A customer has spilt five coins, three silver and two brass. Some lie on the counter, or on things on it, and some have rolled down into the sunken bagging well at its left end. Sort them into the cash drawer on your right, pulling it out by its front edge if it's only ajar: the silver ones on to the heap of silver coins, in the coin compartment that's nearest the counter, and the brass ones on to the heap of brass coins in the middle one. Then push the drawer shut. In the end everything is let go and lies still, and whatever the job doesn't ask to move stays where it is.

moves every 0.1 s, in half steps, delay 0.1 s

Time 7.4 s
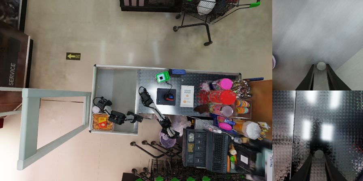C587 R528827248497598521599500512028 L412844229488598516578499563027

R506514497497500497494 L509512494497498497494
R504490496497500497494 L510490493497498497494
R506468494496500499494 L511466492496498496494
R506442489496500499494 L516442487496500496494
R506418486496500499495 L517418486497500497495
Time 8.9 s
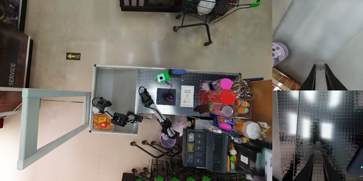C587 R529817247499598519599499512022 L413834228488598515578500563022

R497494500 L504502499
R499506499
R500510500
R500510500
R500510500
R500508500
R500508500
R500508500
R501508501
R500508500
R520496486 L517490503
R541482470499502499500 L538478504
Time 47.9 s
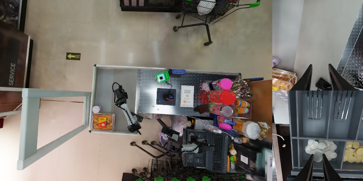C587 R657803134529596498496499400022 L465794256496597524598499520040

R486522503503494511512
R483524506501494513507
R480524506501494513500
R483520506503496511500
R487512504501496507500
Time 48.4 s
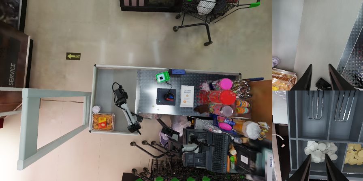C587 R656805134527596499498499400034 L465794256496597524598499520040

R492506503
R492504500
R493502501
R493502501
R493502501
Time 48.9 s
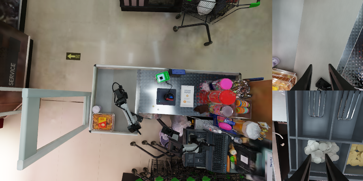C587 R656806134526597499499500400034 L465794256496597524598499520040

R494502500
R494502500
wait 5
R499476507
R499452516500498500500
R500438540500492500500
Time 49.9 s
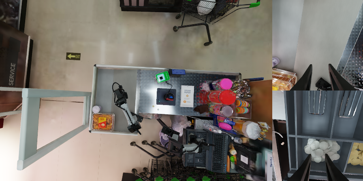C587 R653806135523597500500500400034 L465794256496597524598499520040

R508426559500486494500
R497442596499474496500
R483456619497470497500
R461470631497462497500
R450476629499462496500
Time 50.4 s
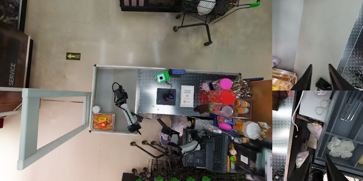C587 R651798158520598508527502404034 L465794256496597524598499520040

R435484619497458494504
R423490616499454493500
R406498604500450492500
R395508596500448492500
R385522583499446493500
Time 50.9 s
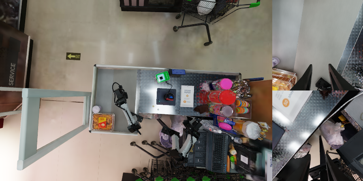C587 R630799183513598515567502425037 L465794256496597524598499520040

R380530577500444494500
R378534576503446494500
R375534579507446493500
R370534582510448493505
R365534583511448494505
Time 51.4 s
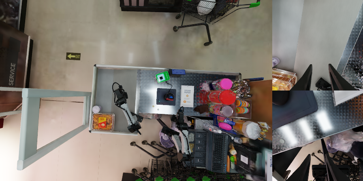C587 R600807194505599513594500465039 L465794256496597524598499520040

R363528586516452496500
R355518593518454499500
R350504604521460501500
R346498608523464503500
R367498599520474503500
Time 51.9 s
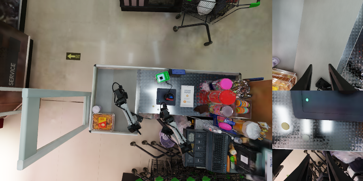C587 R571815205501599512600499502041 L465794256496597524598499520040

R388498586518482501500
R421500568516494501500
R440504554514500500500
R463500539514502500500
R477496534514504500500
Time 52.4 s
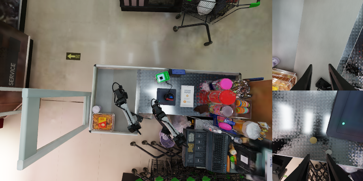C587 R556818214499599514599500510041 L465794256496597524598499520040

R483490531514504500500
R484490530514502500500
R484490530514502500500
R484490530513502501500
R486490525511502500500
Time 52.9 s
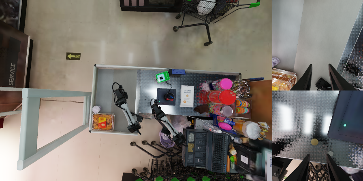C587 R555818215499599517600500510041 L465794256496597524598499520040

R490494518508502500500
R496498510
hold
hold
hold
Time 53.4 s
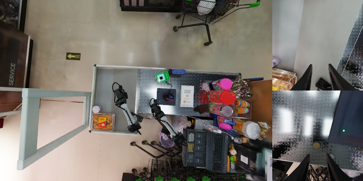C587 R554817218499598520600499509041 L465794256496597524598499520040

hold
R499514501
R496528504
R494538506
R494544503
R499542499
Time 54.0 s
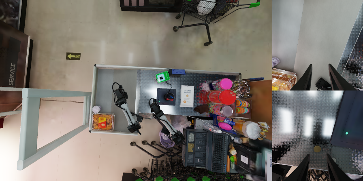C587 R553821220499598521600500509041 L465794256496597524598499520040

R501540493
R506540489
R509540486
R507532484
R509526483
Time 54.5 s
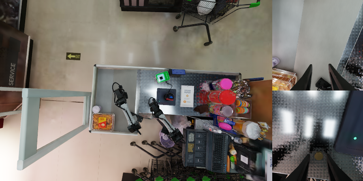C587 R552826221498598522600500509041 L465794256496597524598499520040

R509518486494498497495
R509518483494498497495
R510518482494498497494
R510516482494498497494
R509514483494498497494
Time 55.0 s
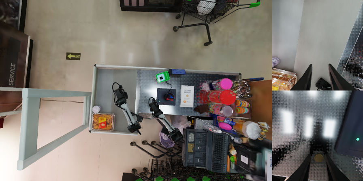C587 R552826221498597522600500508034 L465794256496597524598499520040

R509514483494498497494
R509514483493498499494
R509514483493498499494
R509514483493500499494
R507514482492500497494
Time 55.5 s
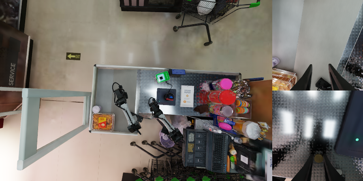C587 R552826221498597524600500508024 L465794256496597524598499520040

R507492482492500497494
R509470480492498497494
R507446476492498497494
R509422472492498497495
R501422479494500500507
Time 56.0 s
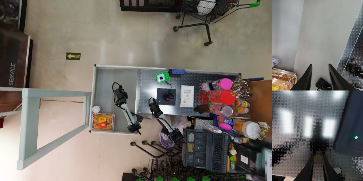C587 R554826218501598519600497509021 L465794256496597524598499520040

R493428496
R489442506504500507500
R489454506504500507500
R489454508506500509500
R487454510506500509500
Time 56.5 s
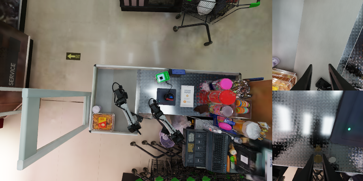C587 R555822216502599517600496509021 L465794256496597524598499520040

R489458511507500507500
R491472508506500506500
R497490503
hold
hold
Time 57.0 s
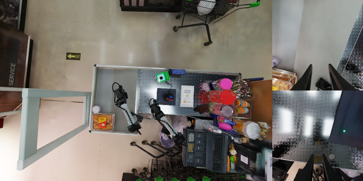C587 R553816218499598520600499509021 L465794256496597524598499520040

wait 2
R520490489
R541478476500502500500
R586474456500512500500
R627480441497522497500
R659490435494532494500
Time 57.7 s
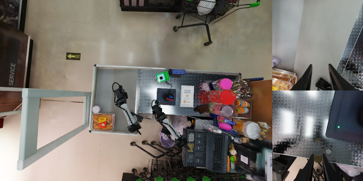C587 R562811213497597523600502504021 L465794256496597524598499520040

R666494437493536496500
R666492437493538496500
R663488434493540496500
R659486430492542497500
R653488424489542497500
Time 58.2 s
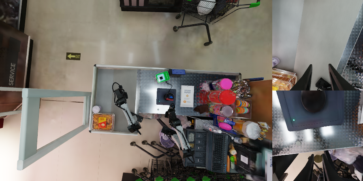C587 R597805204506597524595502470021 L465794256496597524598499520040

R649490414487544499500
R643490409486542500500
R633490401487542501500
R625488399489540503500
R611484393493540504500
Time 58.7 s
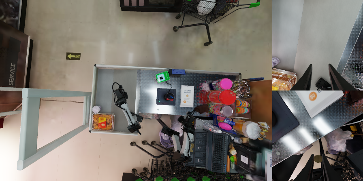C587 R630800186515598516574500433021 L465794256496597524598499520040

R602478393496538504500
R588474387499536501500
R575476380499534501500
R557482370499532501500
R546486364499532501500
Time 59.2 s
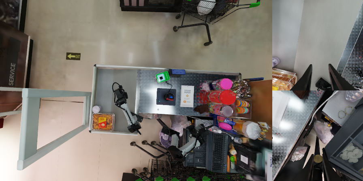C587 R650796160519598508542499409021 L465794256496597524598499520040

R532490362501528501500
R526492359501526501500
R516500354501524501500
R512508353503522503500
R505516357503518500500
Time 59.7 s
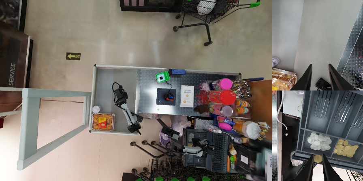C587 R654794126519598501509499400021 L465794256496597524598499520040

R507520363503514497500
R510534388501506496500
R520544407499502493500
R524550434497496492500
R524550451497492492500
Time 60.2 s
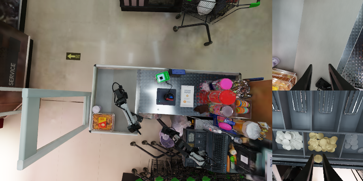C587 R652799105517599500495501400021 L465794256496597524598499520040

R520552466499492493500
R513556476501494496500
R510544484503494497500
R507532490503496497500
R506524494501496496514
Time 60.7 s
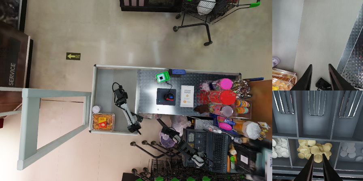C587 R654805100519598499497499400021 L465794256496597524598499520040

R504522499503496497513
R501522499504496499508
R501520499
R501520499
R501514501
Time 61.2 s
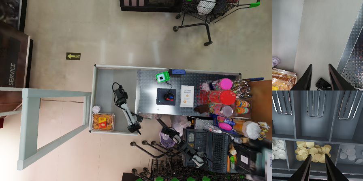C587 R654807100519598500499500400033 L465794256496597524598499520040

R501506501
hold
hold
hold
hold
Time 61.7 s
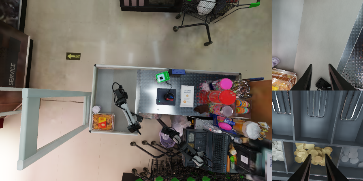C587 R654807100520598501500501400034 L465794256496597524598499520040

R499478510
R497456520
R498436541499494501500
R500414559497488500500
R500420593497482497500
R493438617499480501500
R485460644501474504500
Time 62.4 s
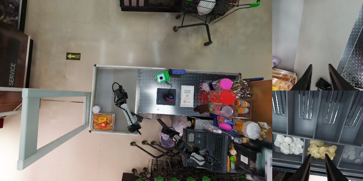C587 R657797112523597502512499401034 L465794256496597524598499520040

R478478657501470507500
R467492657500468511500
R461498651497468511500
R456502640496468507505
R450504634494468506505
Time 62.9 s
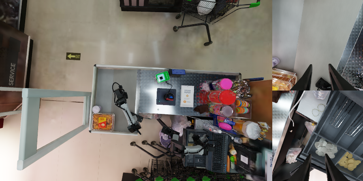C587 R656795148519597512547502411035 L465794256496597524598499520040

R437508624493468501500
R433510617493466499500
R419516606494464497500
R415518599496464493500
R405520589499464490500
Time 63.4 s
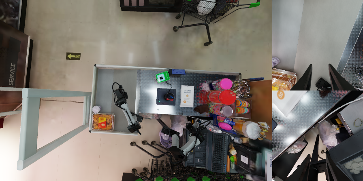C587 R638800176508599515576504436038 L465794256496597524598499520040

R401520582503464489500
R395522573504464487500
R391522569506464489500
R385524566507466490505
R381526565507468490505
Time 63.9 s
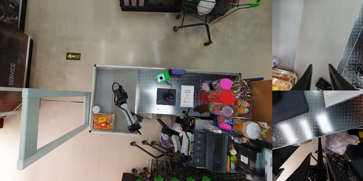C587 R611806191502599516595503470040 L465794256496597524598499520040

R375528562507472490500
R373528562509474492500
R375520562511480492500
R377510569514484494500
R391496575520492497500
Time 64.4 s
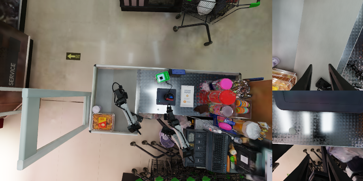C587 R583816197500599511600501499042 L465794256496597524598499520040

R405492572521498499500
R435496556518506499500
R456500547516508496500
R477496537516510496500
R487488532514508497500
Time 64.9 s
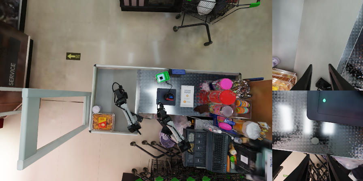C587 R569819204498599514600501503042 L465794256496597524598499520040

R493482530514508497500
R496482527513506496500
R496482527513506496500
R497482525511504494500
R496484521510504496500
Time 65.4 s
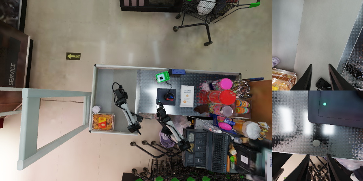C587 R569818206499598517600501501042 L465794256496597524598499520040

R499492513506502497500
R501498504
hold
hold
hold
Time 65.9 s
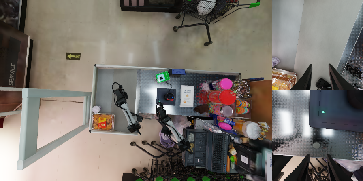C587 R569817208501598520600499500042 L465794256496597524598499520040

hold
R497514503
R494526506
R493538507
R494542506
R497540500
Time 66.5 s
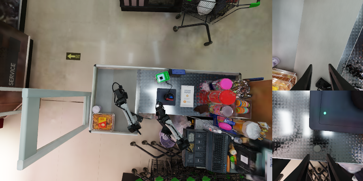C587 R567821210500598520600500500042 L465794256496597524598499520040

R501540493
R504540490
R506538489
R506530486
R506522486
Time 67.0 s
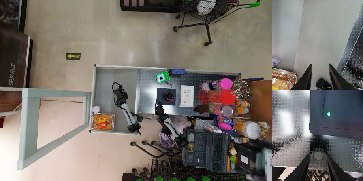C587 R567826211500598521600500500042 L465794256496597524598499520040

R506516486497500500495
R507516484496500499495
R509516483496500499494
R509518483494500497494
R507514484496500499494
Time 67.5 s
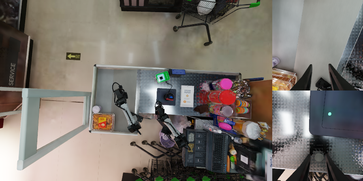C587 R567826211500598522600500500034 L465794256496597524598499520040

R506512486496500499494
R506512486496498499494
R506512486496498499494
R504512484493498499494
R504512484493500499494
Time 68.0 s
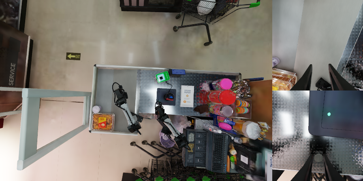C587 R567826211500597523600500500025 L465794256496597524598499520040

R506490483493498499494
R506468483493498499494
R504444479494500500494
R504420473494500500495
R497422486499500501507
